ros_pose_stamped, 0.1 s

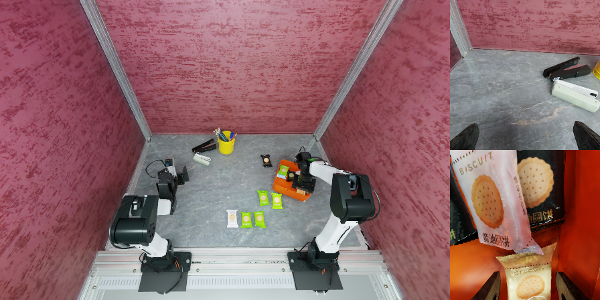R 325 -343 27, 6 -21 -98, -42 -89 16, 53. L 397 315 115, 96 5 -28, 7 -100 5, 92. Camera -131 74 893, 64 -1 -77, -1 -100 1
right_pose: {position: {x: 0.3252, y: -0.3432, z: 0.0270}, orientation: {x: 0.971, y: -0.213, z: 0.052, w: 0.096}}
right_gripper: {position: 0.0528}
left_pose: {position: {x: 0.3969, y: 0.3147, z: 0.1148}, orientation: {x: 0.799, y: 0.043, z: 0.600, w: 0.001}}
left_gripper: {position: 0.0918}

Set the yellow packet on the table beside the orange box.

right_pose: {position: {x: 0.3254, y: -0.3443, z: 0.0227}, orientation: {x: 0.969, y: -0.220, z: 0.054, w: 0.101}}
right_gripper: {position: 0.0533}
left_pose: {position: {x: 0.3969, y: 0.3148, z: 0.1148}, orientation: {x: 0.799, y: 0.043, z: 0.600, w: 0.001}}
left_gripper: {position: 0.0920}
